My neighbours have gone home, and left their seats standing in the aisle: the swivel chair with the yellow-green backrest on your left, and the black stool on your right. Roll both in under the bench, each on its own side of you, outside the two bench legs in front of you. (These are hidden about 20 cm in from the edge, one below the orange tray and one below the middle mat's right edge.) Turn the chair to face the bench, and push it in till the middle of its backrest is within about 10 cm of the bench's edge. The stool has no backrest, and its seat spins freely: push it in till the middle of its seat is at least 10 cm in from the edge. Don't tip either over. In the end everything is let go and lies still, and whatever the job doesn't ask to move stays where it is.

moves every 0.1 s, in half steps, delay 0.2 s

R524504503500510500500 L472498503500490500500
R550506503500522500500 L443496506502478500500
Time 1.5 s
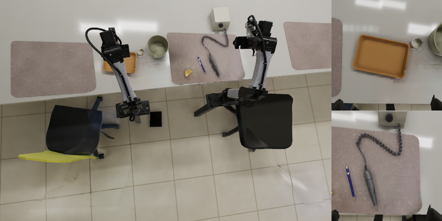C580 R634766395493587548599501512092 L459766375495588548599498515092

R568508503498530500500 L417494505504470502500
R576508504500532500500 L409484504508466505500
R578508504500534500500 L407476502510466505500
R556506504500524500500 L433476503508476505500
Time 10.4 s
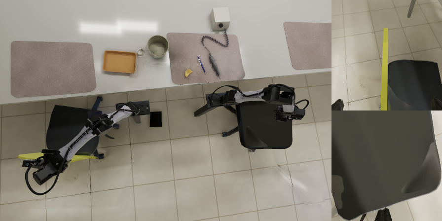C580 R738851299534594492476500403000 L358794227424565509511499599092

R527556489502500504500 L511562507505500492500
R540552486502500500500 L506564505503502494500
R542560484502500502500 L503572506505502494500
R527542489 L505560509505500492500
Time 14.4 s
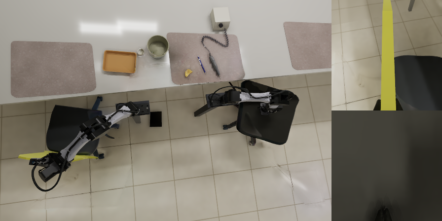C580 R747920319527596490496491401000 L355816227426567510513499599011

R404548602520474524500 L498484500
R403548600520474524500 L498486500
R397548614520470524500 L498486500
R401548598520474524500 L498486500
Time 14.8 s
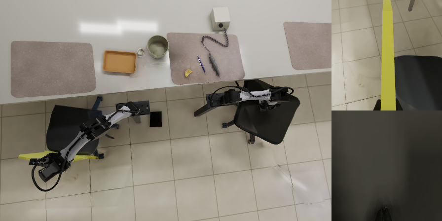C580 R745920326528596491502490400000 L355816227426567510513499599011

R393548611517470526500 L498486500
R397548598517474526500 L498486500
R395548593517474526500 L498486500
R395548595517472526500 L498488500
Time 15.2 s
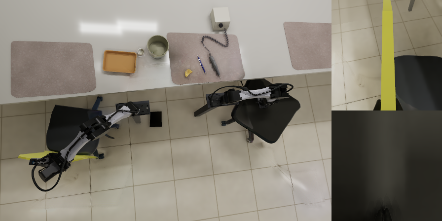C580 R744920334530595493509490401000 L355816227426567510513499599011

R391548599517470526500 L498488500
R394548585517474528500 L498488500
R395548575517478528500 L498488500
R398548567515480530500 L498488502
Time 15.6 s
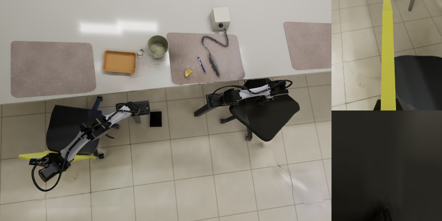C580 R742920341532595495515490402000 L355816227426567510513499599011

R402520550515484530500 L498488500
R408492534513488530500 L500488500
R416464517513498530500 L498488500
R446440500512510521500 L498488500
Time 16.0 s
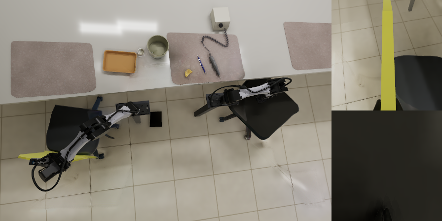C580 R739920346529596499520493402000 L355816227426567510513499599011

R490430499509514507500 L498490500
R528414487508520497500 L498490500
R539404470507524495500 L498490500
R533402457506526499500 L498490502
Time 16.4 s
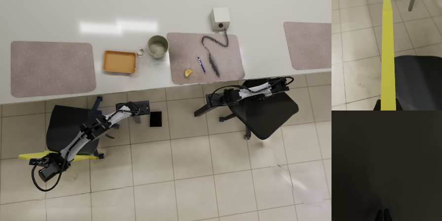C580 R725916345513599500517498402000 L355816227426567510513499599011

R527426473506518497500 L500490500
R526434469506516497500 L500490500
R518434460504518500500 L500490502
R520426444504522500500 L500490502
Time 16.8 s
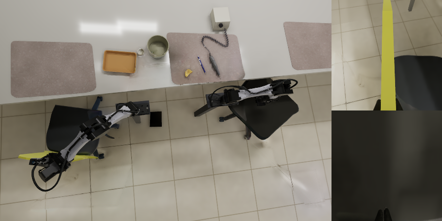C580 R728906337513599499504499400000 L355816227426567510513499599011

R528436463505516494500 L498490500
R528436461505514494500 L498490500
R521440452504514498500 L498490500
R523434438504516498500 L498490500
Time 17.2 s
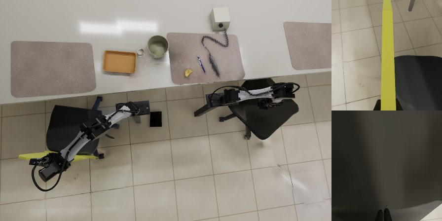C580 R729900328511599498493499400000 L355816227426567510513499599011

R531442455503512494500 L498490500
R541440454503510490500 L498490500
R544438446503510492500 L498492500
R547432433503512492500 L498492500
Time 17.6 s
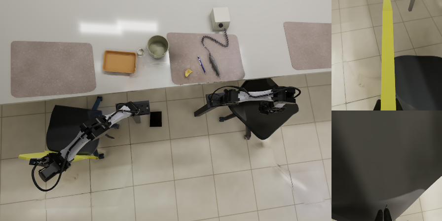C580 R727896319506600498483499401000 L355816227426567510513499599011

R552438447501508488500 L498492500
R552438445500506486500 L498492500
R547440441501506490500 L498492500
R546440432501506492500 L498492500
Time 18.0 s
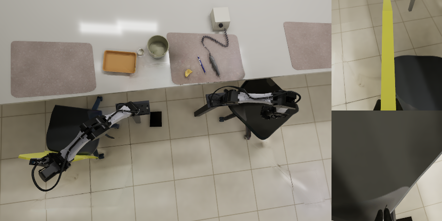C580 R729892309504600498474499404000 L355816227426567510513499599011

R547444441499504488500 L498492500
R543450452499502488500 L498492500
R536454464501498492500 L498492500
R540452462501498492500 L498492500
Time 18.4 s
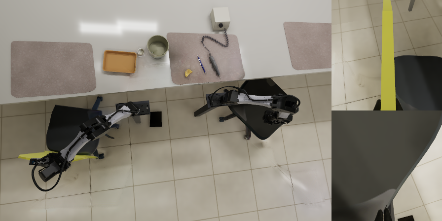C580 R731889299503600498467499406000 L355816227426567510513499599011

R538456464499500490500 L498492500
R531464471501498492500 L498492500
R526468479501498494500 L498492500
R528468481501498492500 L498492500
